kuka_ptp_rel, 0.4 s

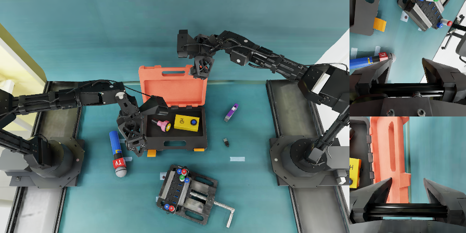R joints -40 13 -5 6 53 -44, 323 -58 204, 26 41 -87, 96 -4 27, 59. L joints 17 -3 15 -26 80 0, 9 124 195, -41 -9 -91, -84 -35 42, 60. Camera -202 -7 873, 42 1 -91, 0 -100 -2

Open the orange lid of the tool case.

R: GRIP(59.8)
L: PTP_REL {A1 -6.39, A2 1.75, A3 1.37, A4 6.87, A5 0.26, A6 -19.46}
L: GRIP(61.8)
